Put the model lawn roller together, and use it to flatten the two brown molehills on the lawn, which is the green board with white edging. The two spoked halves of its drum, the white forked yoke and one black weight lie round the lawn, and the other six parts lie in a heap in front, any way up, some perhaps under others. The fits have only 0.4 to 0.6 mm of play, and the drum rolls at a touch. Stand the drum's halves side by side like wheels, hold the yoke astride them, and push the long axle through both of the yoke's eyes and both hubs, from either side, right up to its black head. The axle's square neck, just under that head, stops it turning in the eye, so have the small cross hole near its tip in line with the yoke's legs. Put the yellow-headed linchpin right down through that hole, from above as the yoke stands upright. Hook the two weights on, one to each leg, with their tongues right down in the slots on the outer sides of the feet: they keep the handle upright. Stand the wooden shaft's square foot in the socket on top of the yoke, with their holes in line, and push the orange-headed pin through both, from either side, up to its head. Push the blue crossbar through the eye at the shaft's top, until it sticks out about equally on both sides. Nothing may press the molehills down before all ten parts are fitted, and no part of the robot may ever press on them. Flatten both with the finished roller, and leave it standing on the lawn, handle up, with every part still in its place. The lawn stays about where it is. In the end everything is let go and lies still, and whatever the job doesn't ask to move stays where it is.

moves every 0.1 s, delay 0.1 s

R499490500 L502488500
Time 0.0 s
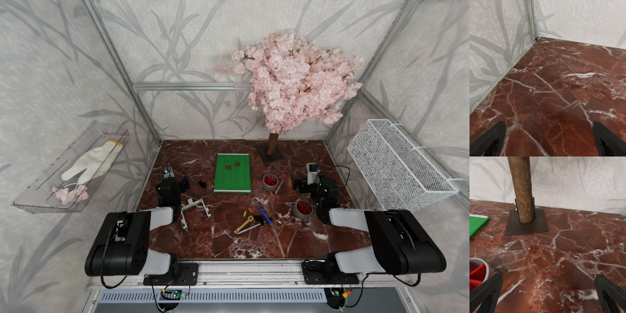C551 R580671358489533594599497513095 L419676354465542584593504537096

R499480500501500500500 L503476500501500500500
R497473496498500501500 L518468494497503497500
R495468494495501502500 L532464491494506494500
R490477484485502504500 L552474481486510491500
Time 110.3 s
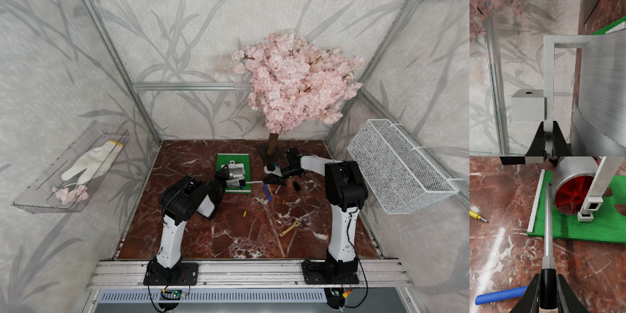C551 R535688358419558494493499600016 L486671372522499597501600501008

R505503501
R505504500
R505504500
R504504500
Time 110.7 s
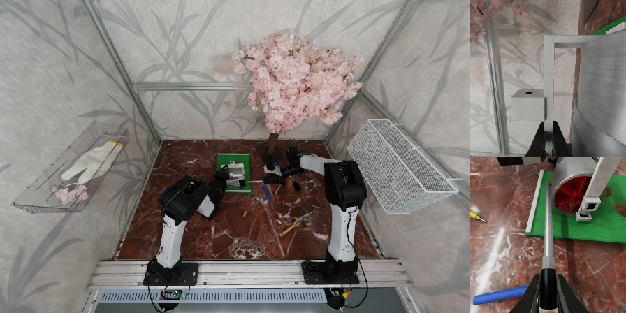C551 R535688358419558494493500600016 L486671372523499597501600501008

R504503500
R504503500
R505503500
R505503500
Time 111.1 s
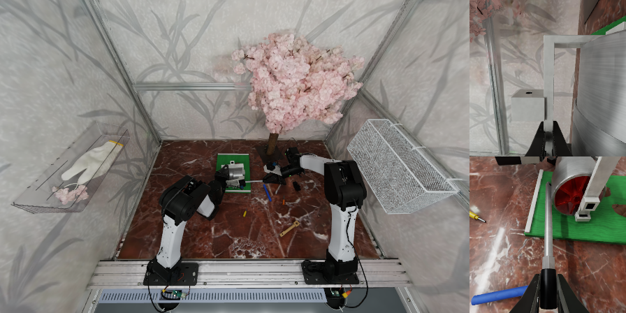C551 R535688358419558494492499600016 L486671372523499597501600501008

R505504499
R504503499
R504502500
R503501500
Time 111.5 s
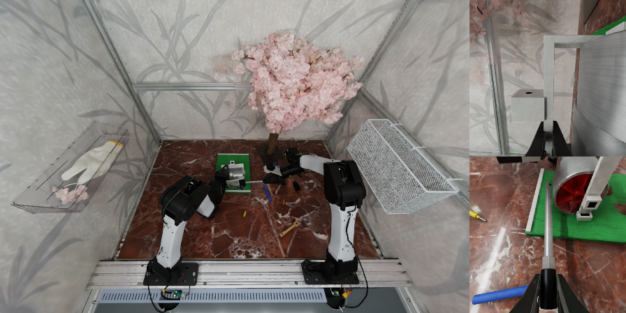C551 R535688358419558493492500600016 L486672372523499597501600501008

R502501501
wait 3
R495501499
R491502498
R485502498
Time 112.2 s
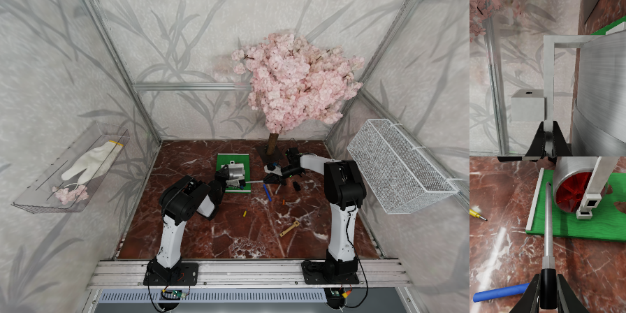C551 R536688358419558494493500600016 L486672372523499597501600501008

R481502498
R479502496
R482502496
R488502497
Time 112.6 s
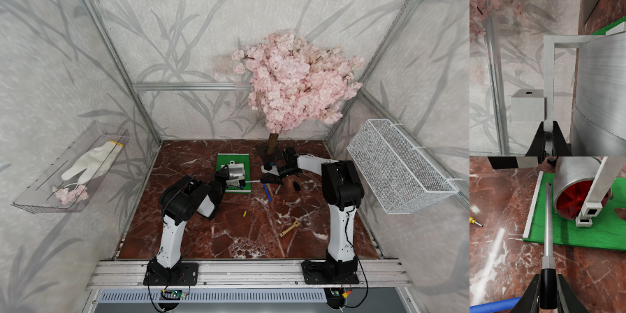C551 R531688358419558493492500600016 L486672372523499597501600501008

R491502499
R494502499
R494502499
R495502499500499499490
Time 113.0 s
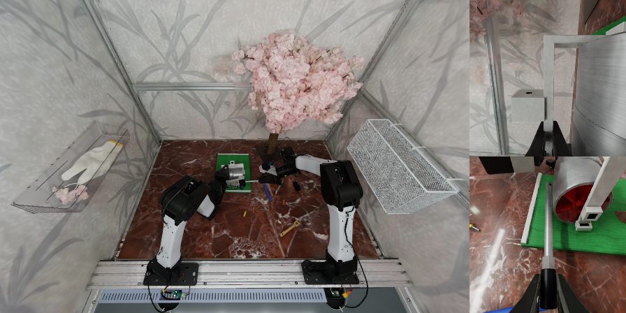C551 R530688359419558494493500600016 L486672372523499597501600501008

R495502500
R496502501
R497501502501500499490
R497501502
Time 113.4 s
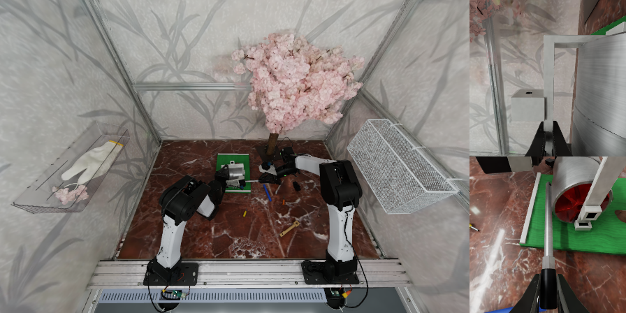C551 R530689359419558494493501600016 L486672372523499597501600501008

R497501503
R497500503
R497500504
R497500504
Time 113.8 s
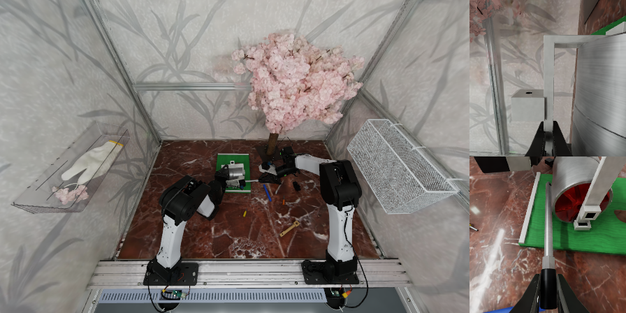C551 R529688360419558494493500600016 L486672372523499597501600501008

R497501504
R497501502
R498501502
R498501502
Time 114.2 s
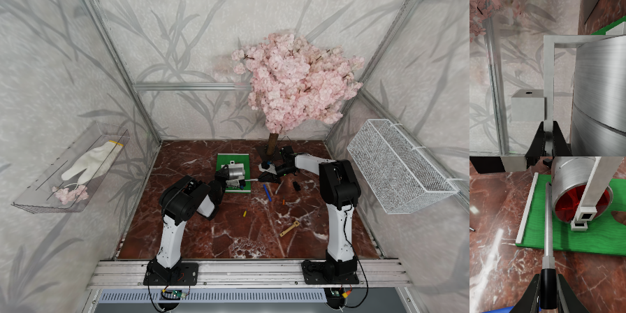C551 R529688361419558494493500600016 L486672372523499597501600501008

R498501502
R498501502
R498502501
R498501502
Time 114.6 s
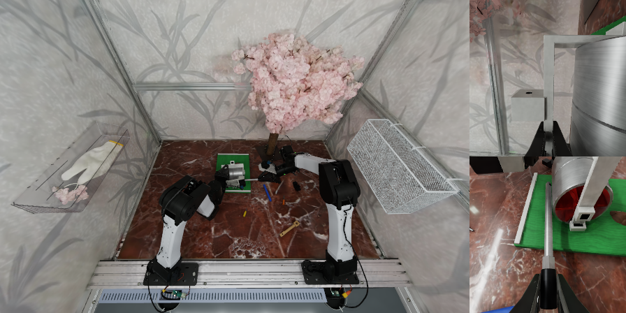C551 R529688361419558494493500600016 L486672372523499597501600501008

R498501502
R498501503
R498501503
R498501502
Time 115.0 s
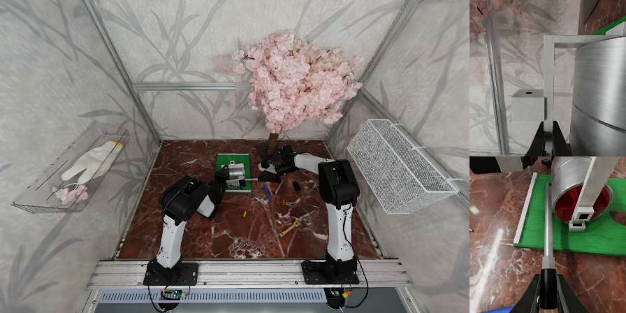C551 R529688362419558494493500600016 L486672372523499597501600501008

R498501501
R498501501
R498501502
R498501501
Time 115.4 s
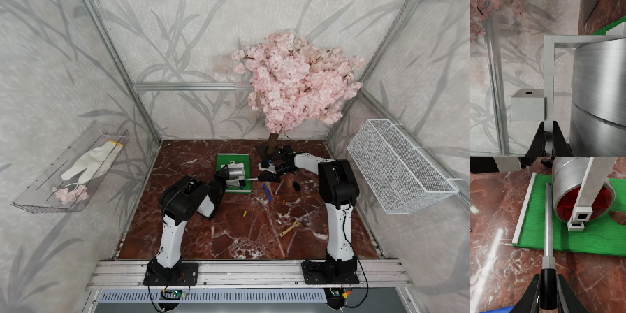C551 R529689362419559494493500600016 L486672372523499597501600501008

hold
hold
hold
hold
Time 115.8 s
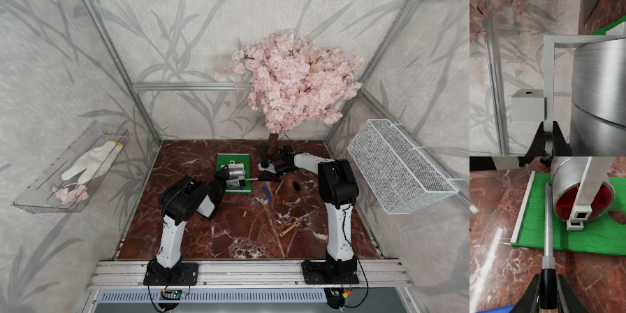C551 R529689362420559494493499600016 L486672372523499597501600501008

hold
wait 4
R499500499
R499500500
hold
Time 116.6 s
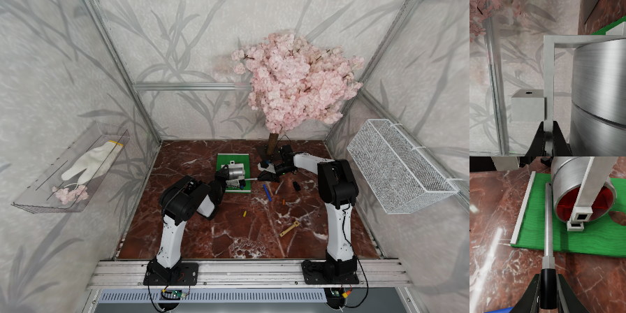C551 R528689362420559495492499600016 L486672372523499597501600501008

hold
R500500500
R500500501
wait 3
R503500499
R507500496
R517499495
R527499494
R542499494
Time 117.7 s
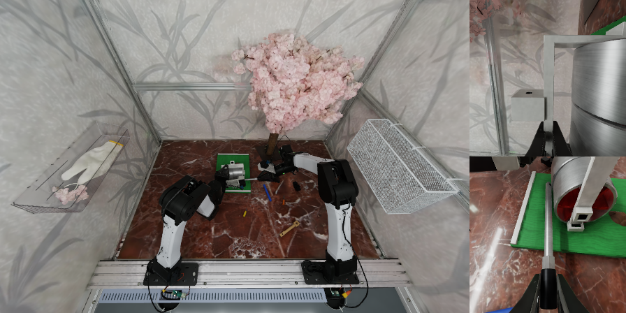C551 R532689362420559495493499600016 L486672372523499597501600501008

R554497495
R559495498
R558493501
R544493513499497502490
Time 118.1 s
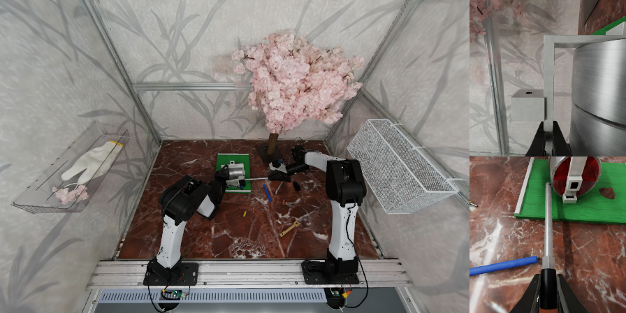C551 R548688365420560498495498600015 L486672372523499597501600501008

R531495521498496502490
R511497520496496502490
R496497512495496502490
R490496499493497501490
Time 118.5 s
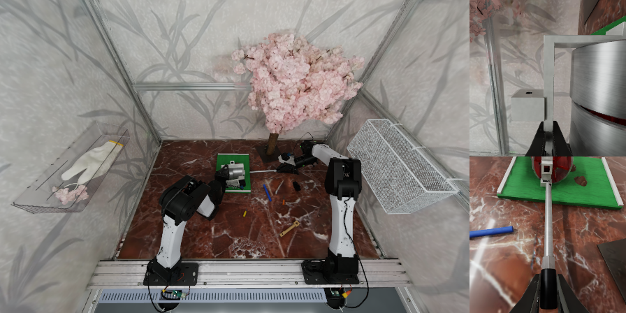C551 R556688377420560498494495600016 L486672372523499597501600501008

R487495493494498501490
R488496490495499501490
R492497491495500501490
R496497492496500501490
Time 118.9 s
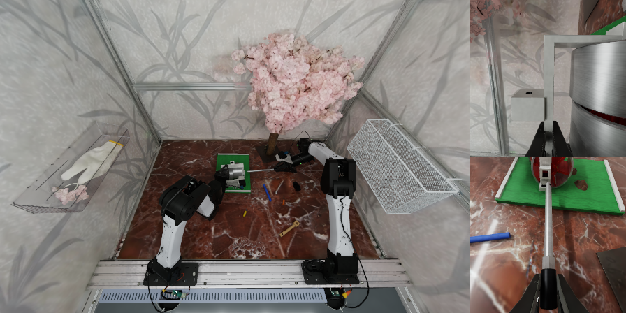C551 R552688376420560495492497600016 L486672372523499597501600501008

R498496494497500501490
R499496494
R499496494
R499496494
R499496494
R499496494
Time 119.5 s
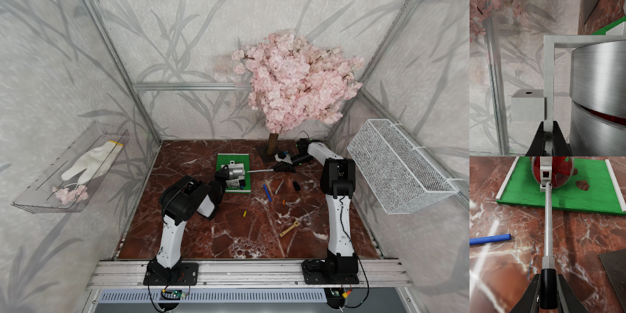C551 R552688376420560495492498600016 L486672372523499597501600501008

R499496495
R499496496
R499496497
R499496499
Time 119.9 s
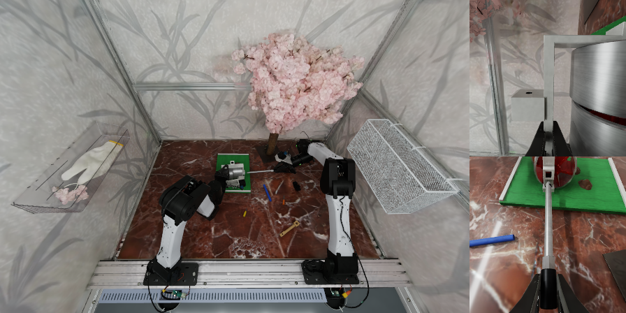C551 R552688375420560493492500600016 L486672372523499597501600501008

R499495500
R499494501
R499495502
R500495501
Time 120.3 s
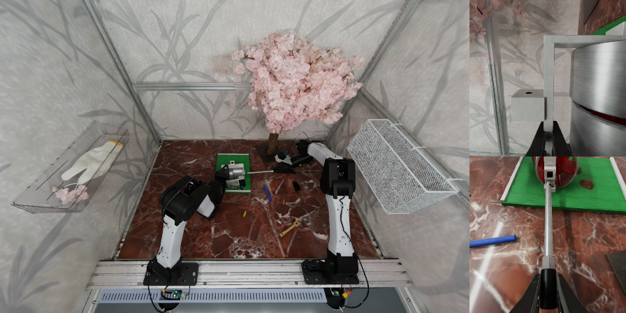C551 R552688375420559493492501600016 L486672372523499597501600501008

R500495501
R500496501
R500498501
hold
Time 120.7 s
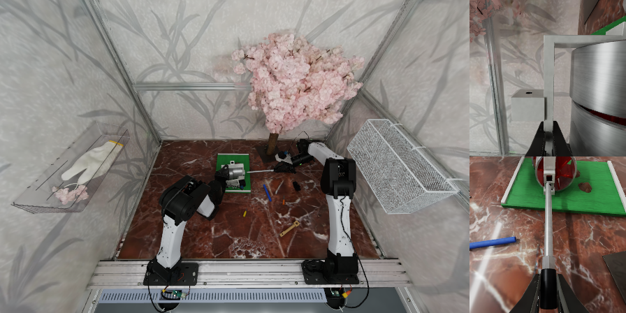C551 R552686375420559494492500600016 L486672372523499597501600501008

hold
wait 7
R497502507 L498500505500499500493
R495503514499499501490 L497500510
R493504514 L497500511500498500493
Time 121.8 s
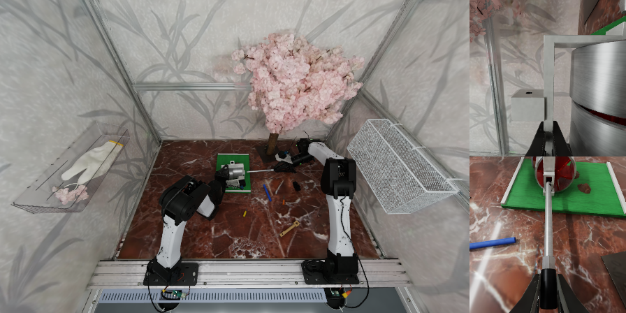C551 R551684378419559496492495600016 L486671372522499597501600501008

R492511506497499501490 L498501511
R494516495494500500490 L497502508
R497515495494500500490 L497503506
R499514496495501500490 L497502505
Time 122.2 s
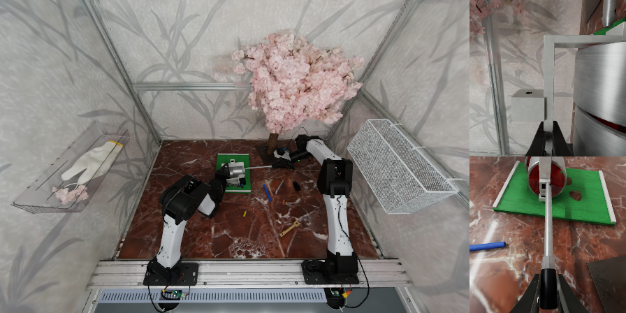C551 R549684379419559495490495599016 L486671374522499598501600501008

R500513498495501500490 L498502505
R500513498495501500490 L497501505
R500513499496501500490 L497501505
R500512499496501500490 L497501503
